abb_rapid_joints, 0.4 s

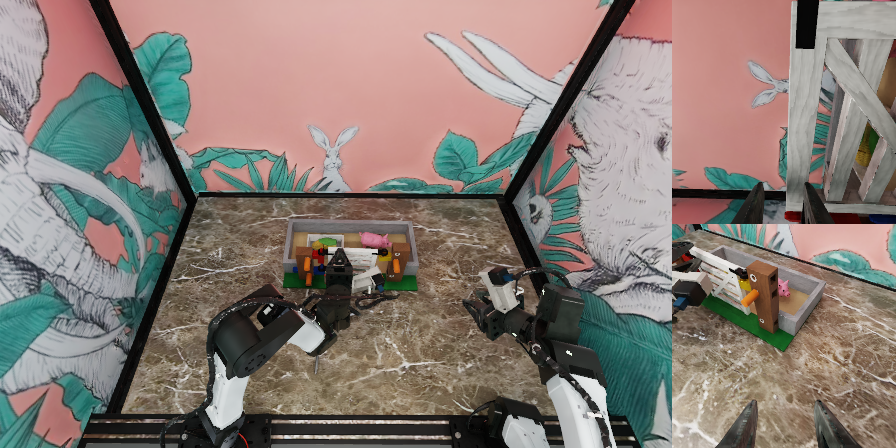R joints -13 39 35 -35 -38 -27, 244 -257 190, 73 45 -51, 52 -85 -1, 42. L joints -52 114 42 73 -47 91, 389 48 153, 100 -3 2, 2 0 -100, 29. Camera -106 61 884, 64 0 -77, 1 -100 1
T_ROB_R: MoveAbsJ [-12.9,39.4,34.5,-34.6,-37.6,-26.8], vmax, fine, tool0;
T_ROB_R: g_MoveTo 41.8;
T_ROB_L: MoveAbsJ [-52.5,113.5,41.9,73.2,-46.8,91.3], vmax, fine, tool0;
T_ROB_L: g_MoveTo 28.6;

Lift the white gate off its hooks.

T_ROB_R: MoveAbsJ [-13.2,39.7,34.9,-34.6,-37.8,-27.2], vmax, fine, tool0;
T_ROB_R: g_MoveTo 42.5;
T_ROB_L: MoveAbsJ [-52.5,113.5,41.7,71.5,-45.1,91.3], vmax, fine, tool0;
T_ROB_L: g_MoveTo 28.5;
